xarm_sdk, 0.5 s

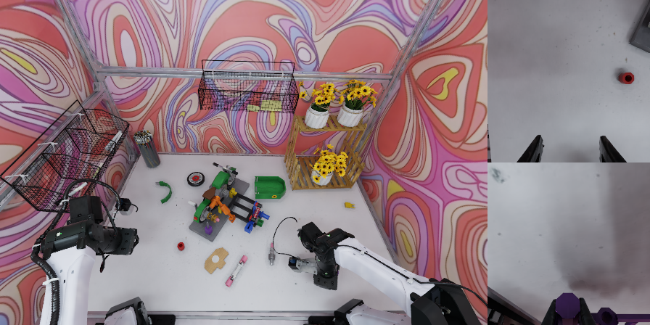R 134 -275 36, -5 -24 -97, 96 -29 3, 16. L 195 353 175, 41 -1 -91, -6 -100 -1, 46. Camera -90 15 818, 70 -1 -72, 0 -100 2
right.set_servo_cartesian([133.6, -275.4, 36.3, 178.4, 13.8, 72.5])
right.set_gripper_position(148)
left.set_servo_cartesian([195.1, 353.4, 174.8, -179.4, -24.4, -3.5])
left.set_gripper_position(421)

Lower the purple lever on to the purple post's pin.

right.set_servo_cartesian([150.6, -217.0, 66.0, 169.9, 3.6, 69.8])
right.set_gripper_position(0)
left.set_servo_cartesian([211.1, 325.5, 148.8, -177.4, -35.3, -24.9])
left.set_gripper_position(434)
